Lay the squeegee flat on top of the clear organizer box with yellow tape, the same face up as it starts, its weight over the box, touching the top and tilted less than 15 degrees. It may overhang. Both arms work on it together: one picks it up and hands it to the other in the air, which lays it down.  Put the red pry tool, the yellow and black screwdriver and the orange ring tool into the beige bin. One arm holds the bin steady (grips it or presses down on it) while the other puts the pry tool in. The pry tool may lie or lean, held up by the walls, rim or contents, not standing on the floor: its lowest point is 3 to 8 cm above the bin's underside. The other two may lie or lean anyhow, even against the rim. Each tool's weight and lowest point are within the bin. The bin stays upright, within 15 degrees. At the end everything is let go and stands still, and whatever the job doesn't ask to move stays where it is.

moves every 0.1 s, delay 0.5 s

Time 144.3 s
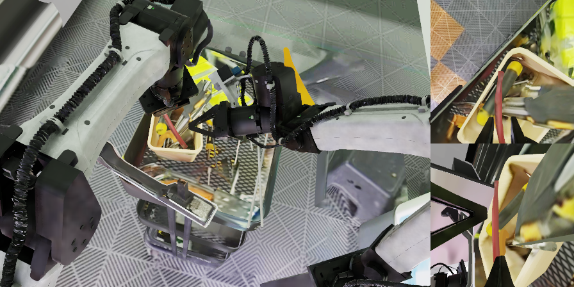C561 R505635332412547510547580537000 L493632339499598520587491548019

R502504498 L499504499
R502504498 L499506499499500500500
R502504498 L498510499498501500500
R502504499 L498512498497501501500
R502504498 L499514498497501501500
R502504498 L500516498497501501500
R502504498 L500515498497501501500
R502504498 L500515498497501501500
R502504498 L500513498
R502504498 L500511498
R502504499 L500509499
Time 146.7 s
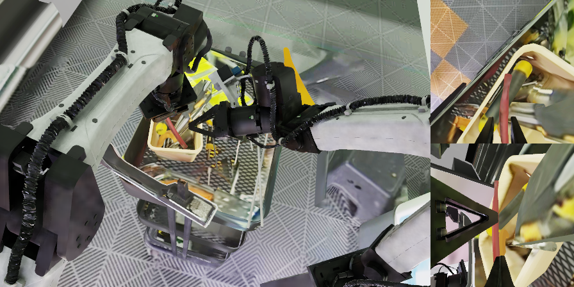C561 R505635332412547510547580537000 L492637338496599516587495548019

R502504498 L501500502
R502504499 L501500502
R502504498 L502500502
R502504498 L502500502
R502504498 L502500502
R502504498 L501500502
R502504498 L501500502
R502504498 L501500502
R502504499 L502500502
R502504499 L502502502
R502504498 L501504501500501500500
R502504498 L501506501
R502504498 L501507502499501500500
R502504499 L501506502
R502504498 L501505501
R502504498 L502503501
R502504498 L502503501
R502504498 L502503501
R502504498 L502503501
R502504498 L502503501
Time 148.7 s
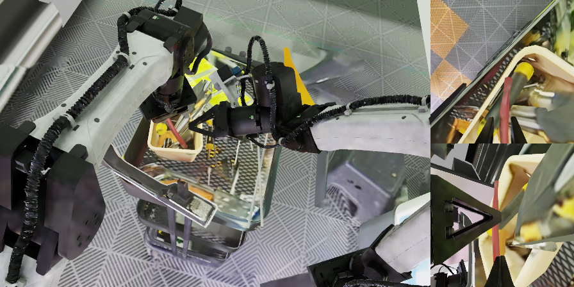C561 R505635332412547510547580537000 L492638338496599516587496548019

R502504499 L502503501
R502504499 L502503501
R502504498 L502503501
R502504499 L502503501
R502504499 L502503501
R502504498 L502503501
R502504498 L503503501
R502504498 L502503501
R502504498 L502503501
R502504499 L502503501
R502504499 L503503501
R502504498 L502503501
R502504498 L502502500
R502504499 L503502500
R502504498 L503502500
R502504499 L503502500
R502504499 L502502499
R502504499 L503502499
R502504498 L502502499499500499481
R502504499 L502502499499500499481
R502504499 L502502498499500499491
R502504499 L502502496498500499491
R502504499 L501502496498500499491
R502504499 L501502496
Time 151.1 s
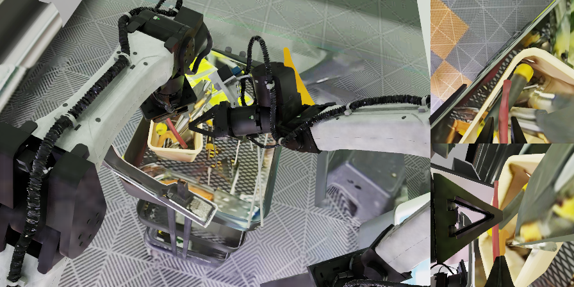C561 R505635331412547510547580537000 L492638339495598517588496548014

R502504499 L501502496
R502504499 L502502496
R502504499 L501502496
R502504499 L501502496
R502504499 L501502496
R502504499 L501502495
R502504499 L502502495
R502504499 L501502495
R502504499 L501502495
R502504499 L501502496
R502504499 L501502495
R502504499 L501502495
R502504499 L501502495
R502504499 L501502495
R502504499 L501502495
R502504499 L501502495
R502504499 L501502495
R502504499 L501502495
R502504499 L500502495
R502504499 L500502496
R502504499 L500502496
R502504499 L500502496
R502504499 L500501496
R502504499 L500501496
R502504499 L500493496500500499492
R502504499 L500484496502500498492
R502504499 L499476496504500498492
R502504499 L499468496506499497492
R502504499 L498466493510494497492
R502504499 L497464491514490497492
R502504499 L495465489518484497492
R502504499 L496466487520481498492
R502504499 L497470487521479499492
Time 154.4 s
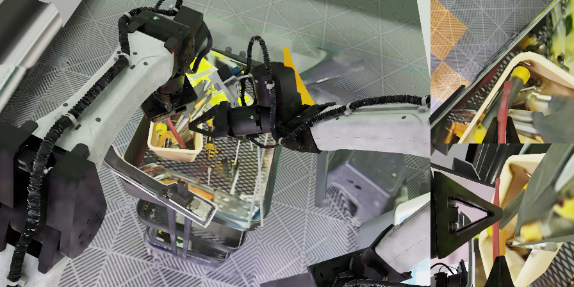C561 R505635331412547510547580537000 L492638339496598518588495548009

R502504499 L498473486521478499492
R502504499 L497476487521477499492
R502504499 L496477487522477499492
R502504499 L495477488521478499492
R502504499 L494476490520479499492
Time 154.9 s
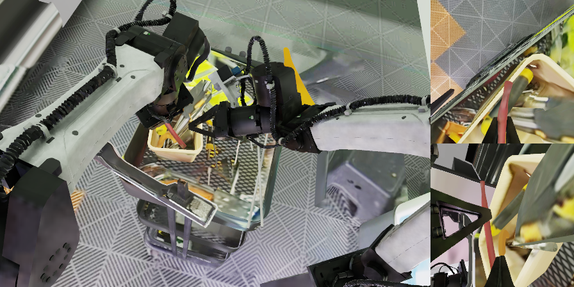C561 R505635331412547510547580537000 L490635337494595531579485559009

R502504499 L493475492518482499492
R502504499 L493475493518482498492
R502504499 L493474494519482498492
R502504499 L493473495519483498492
R502504499 L494473497516487498492
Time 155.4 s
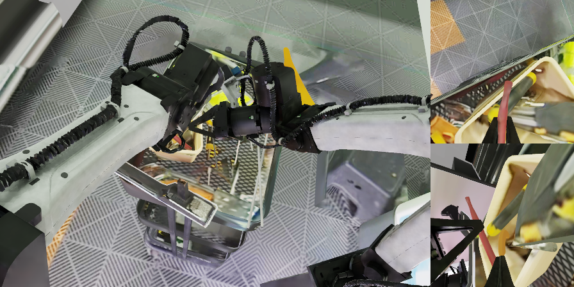C561 R505635331412547510547580537000 L490634332483587547563472573009

R502504499 L495473500513491498492
R502504499 L495472502511494498492
R502504499 L496471503511496499492
R502504499 L496471503510496499492
R502504499 L496471503510496499492
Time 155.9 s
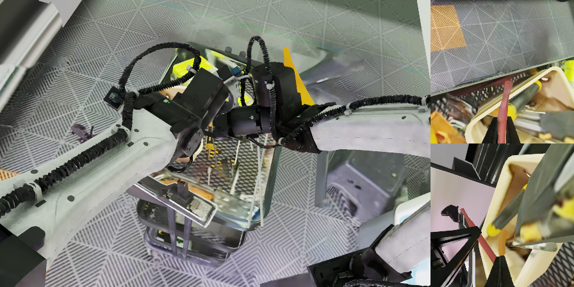C561 R505635331412547510547580537000 L488635327472580554548463580009

R502504499 L496471503510497499492
R502504499 L496471503510497499492
R502504499 L497471503510497499492
R502504499 L497472503510497499492
R502504499 L496472503510497499492
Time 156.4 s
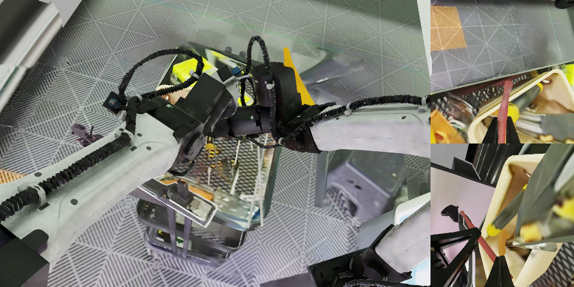C561 R505635331412547510547580537000 L488635327471579554547463580009

R502504499 L496472503510497499492
R502504499 L496472503510497498492
R502504499 L496472503510497498492
R502504499 L496471503510497498492
R502504499 L496471503510497499492
R502504499 L496471503510497499492
R502504499 L496471503510497499492
R502504499 L496471503510497499492
R502504499 L496471503510497498492
R502504499 L497473503509497498492
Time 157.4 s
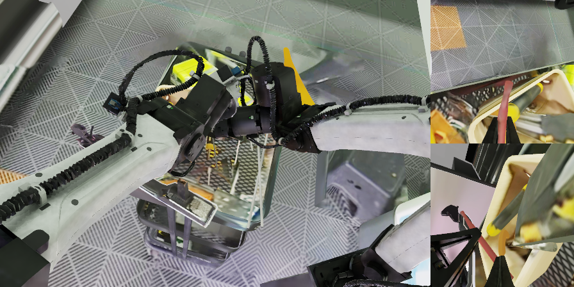C561 R505635331412547510547580537000 L488635327471579554546462580009

R502504499 L499480504507498498492
R502504499 L500488503505498499492
R502504499 L501490503504499499492
R502504499 L500490503504499499492
R502504499 L500490503504499499492
R502504499 L500491503504499499492
R502504499 L500493504503499499492
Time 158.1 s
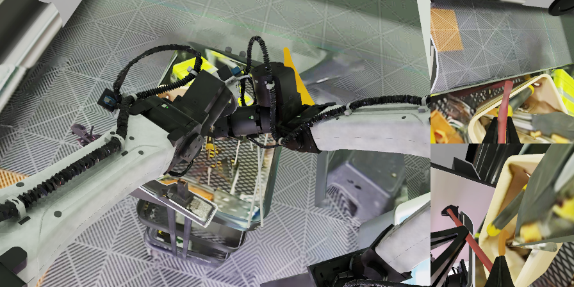C561 R505635331412547510547580537000 L487631327470576557545458579009

R502504499 L500495504
R502504499 L499498504502499500492
R502504499 L499500504
R502504499 L499502504501499500492
R502504499 L498504505
R502504499 L498507505500499501492
R502504499 L498509505
R502504499 L499511504499499502492
R502504499 L499514504
R502504499 L499515504498499502492
R502504499 L499514504
R502504499 L499514504498499502492
R502504499 L499513504
R502504499 L499514504498499502492
R502504499 L499513504
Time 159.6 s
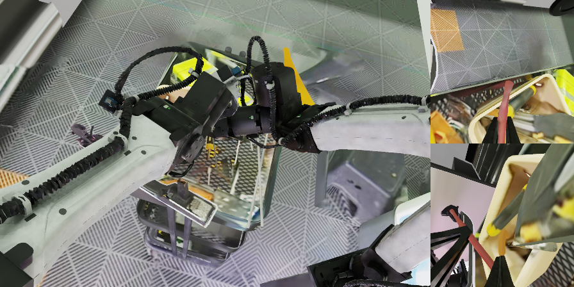C561 R505635331412547510547580537000 L487632327469576557545459579009

R502504499 L499513504499499502492
R502504499 L499513503498499502492
R502504499 L498514503498500503492
R502504499 L498514503498500503492
R502504499 L498515502497500503492
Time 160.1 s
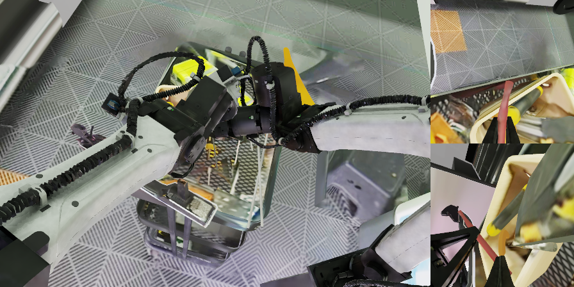C561 R505635331412547510547580537000 L487635327468577555546462580009

R502504499 L498516502497500503492
R502504499 L497517501497500503492
R502504499 L500500500500500500492
R502504499
R502504499
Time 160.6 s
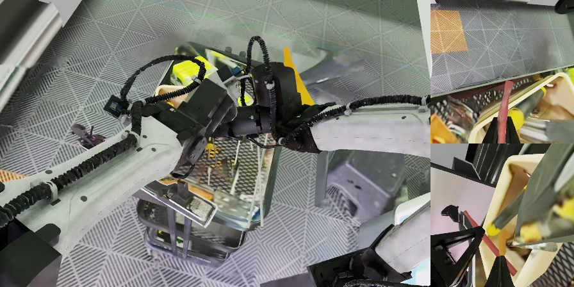C561 R505635331412547510547580537000 L487637327467577554546463581009

R502504499
R502504499 L498501501500500500514
R502504499
R502504499
R502504499 L498503497498500501489
R502504499 L498503497498500501489
R502504499 L498502497498500501494
R502504499 L498502497
R502504499 L498502498
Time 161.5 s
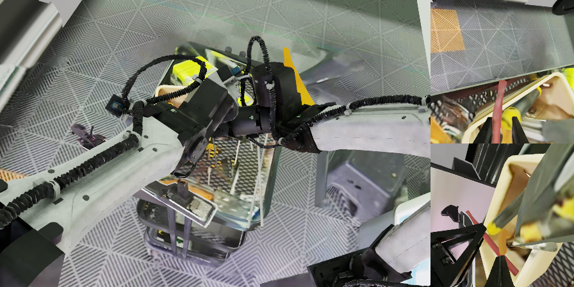C561 R505635331412547510547580537000 L488637329468577556545461580021

R502504499 L498502498
R502504499 L498502498498500501507
R502504499 L498502498498500501507
R502504499 L498502498
R502504499 L498502498
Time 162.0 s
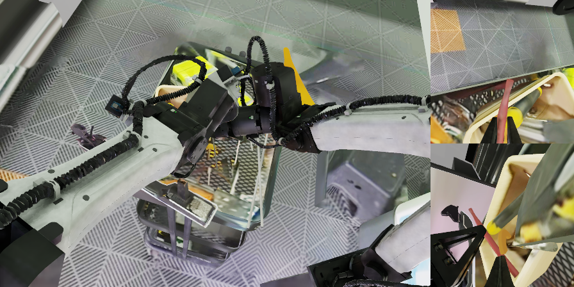C561 R505635331412547510547580537000 L488637328468577555545461580011

R502504499 L499502498
R502504499 L498502498
R502504499 L499492498501500499500
R502504499 L499483499503500498500
R502504499 L499472499505500496500
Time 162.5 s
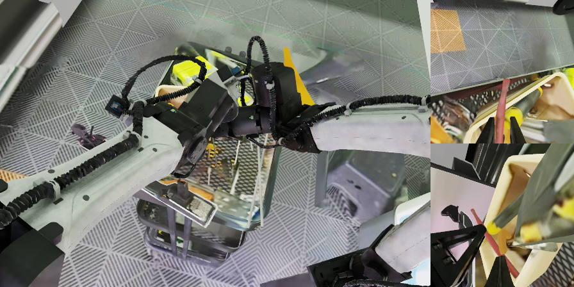C561 R505635331412547510547580537000 L488637328468577555545461580017

R502504499 L499462499508500495500
R502504499 L499454499507501496500
R502504499 L499453498504503498500
R502504499 L500464498499510502505
R502504499 L501471498497516505505
R502504499 L501477497495522507507
R502504499 L502481496494525508505
R502504499 L502484496493527509507
R502504499 L502488494493528509505
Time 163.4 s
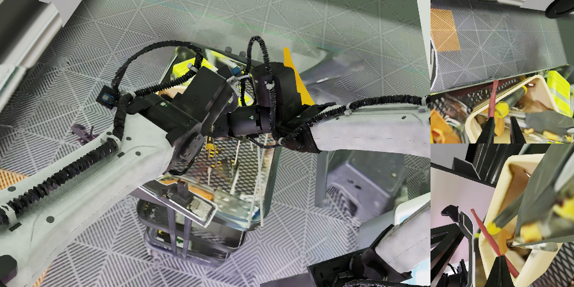C561 R505635331412547510547580537000 L487627328470575559545456578018

R502504499 L503490494492528509507
R502504499 L503490494493529509505
R502504499 L504489495493529509507
R502504499 L504489494493529509505
R502504499 L504488494493529508515
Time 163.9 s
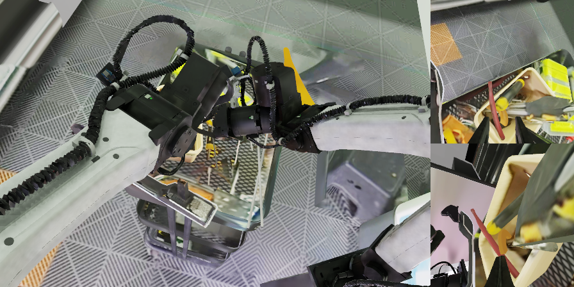C561 R505635331412547510547580537000 L487621326476576560566467567029

R502504499 L505488494493529508513
R502504499 L505486494493529508507
R502504499 L506484495494530507500
R502504499 L506481496495530506500
R502504499 L507478497496530506500
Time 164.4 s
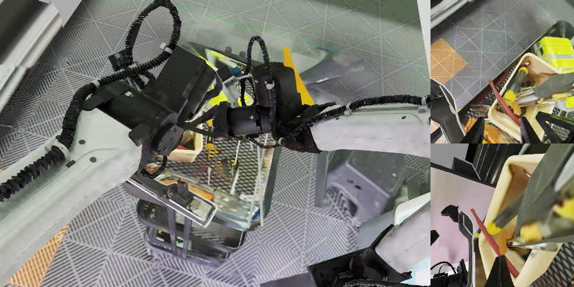C561 R505635331412547510547580537000 L486620324485580558589485543045

R502504499 L507478499498522503500
R502504499 L508480500500515500500
R502504499 L507482501502509497500
R502504499 L506484502502506496500
R502504499 L506483503503504495500
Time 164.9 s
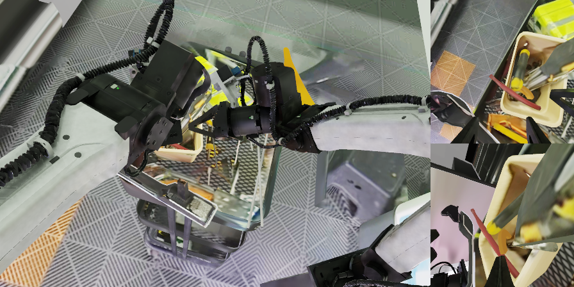C561 R505635331412547510547580537000 L486620322491586551599501517051

R502504499 L506483504503503495500
R502504499 L506483504504503495500
R502504499 L506482504504503495500
R502504499 L506482505504503495500
R502504499 L506482505504503495500
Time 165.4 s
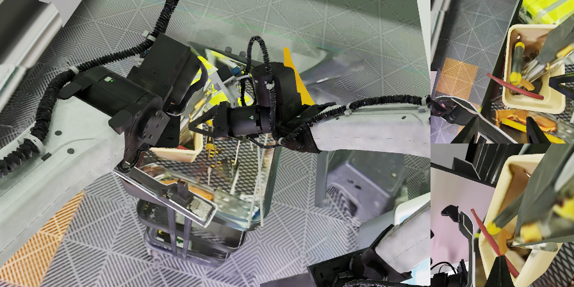C561 R505635331412547510547580537000 L486619320493587548600506504051

R502504499 L506482505504503494500
R502504499 L506482505504502494500
R502504499 L506482505504502494500
R502504499 L506482505504502494500
R502504499 L506482505504502494500
R502504499 L506482505504502494500
R502504499 L506482505504502495500
R502504499 L506482504504502495500
R502504499 L506484504504502495500
R502504499 L505486503503502496500
R502504499 L505487503503502496500
R502504499 L504488503503502496500
R502504499 L504488503503502496500
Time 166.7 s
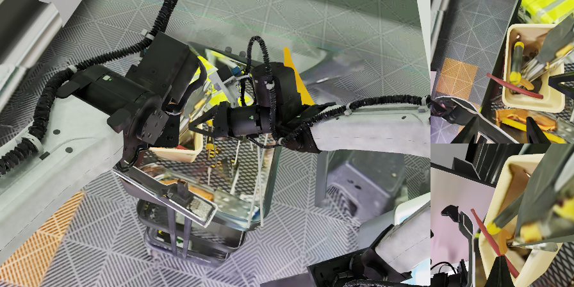C561 R505635331412547510547580537000 L486619321494587548600505503051

R502504499 L504488503503502496500
R502504499 L504488503503502497500
R502490500503500501500 L504488503503502497500
R501475500506500504500 L504488503503502497500
R502461500509500506500 L504488503503502497500
R501447499512500509500 L504488503503502497500
R503437502513500509514 L511489505505509495500
R504429506513500508507 L516492506507516493500
R515441513514503501511 L521496507508521492500
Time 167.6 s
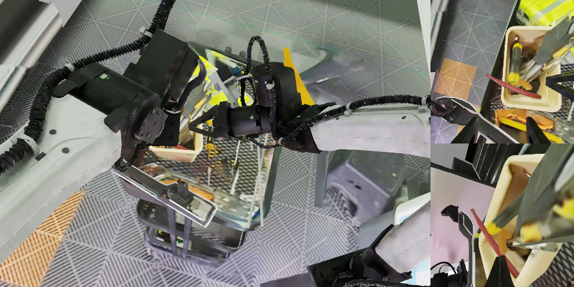C561 R505635331412547510547580536000 L486618321495587549600504502051

R524451522516506496505 L523502508508524493500
R519460519515505498505 L520505508506519495500
R522466520515505496511 L522505508507520494500
R524467522516506494511 L523503508508522493500
R517462521516504498506 L519502507507518494500
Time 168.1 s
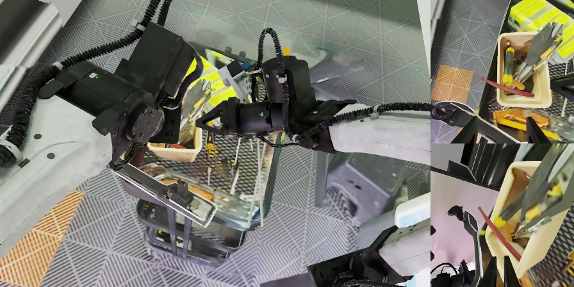C561 R510627331416552515553577535008 L489614321505585553600500492051

R520459524518505497512 L521500508508519493500
R523460526518506495512 L524500507509522492500
R516460524517504497506 L520502505507518494500
R519460527518506496511 L521501505508520493500
R523461528519506494511 L524500506509522492500
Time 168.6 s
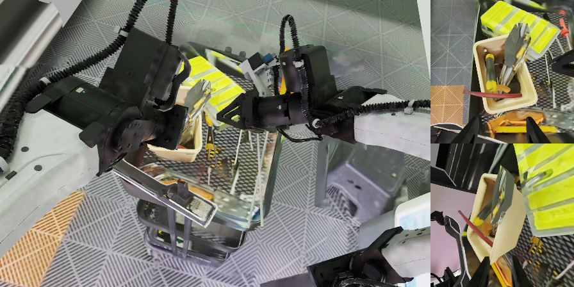C561 R522629335428565524569565530024 L494616322520582554595496470051

R517461526518505497506 L520502505507518493500
R520460529519506495511 L522503505507520493500
R523461531519507493511 L525505505507523493500
R517460529518505497506 L521508505506519494500
R521460531519506495512 L522512505505520494500
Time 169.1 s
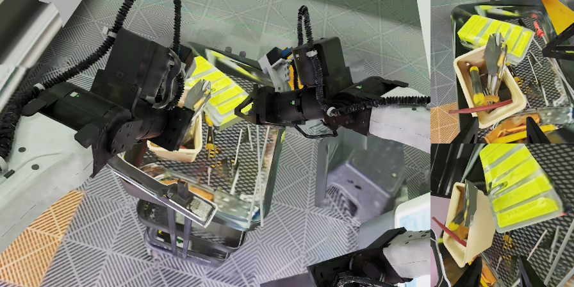C561 R533630339443575533582551526043 L499615324537577553587493451051

R524461532519507493511 L524514506505522494500
R516460530518505496506 L521515505504519495500
R520460532519506495511 L522512506505521494500
R524462534519508492511 L525506506507523492500
R518463531518506495506 L522504507506519493500
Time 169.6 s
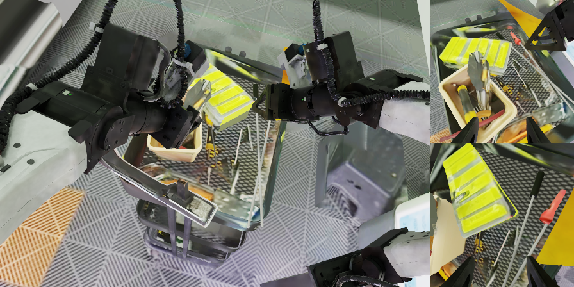C561 R546631344461582542592534520060 L504612325553569549573492432052

R521463533519507493515 L523504507507521492500
R524466535519508492515 L524504506507522492500
R519466533518506494507 L521504506506519493500
R512477530516504497500 L520506505506519493500
R504485528515502500500 L519507503505519493500
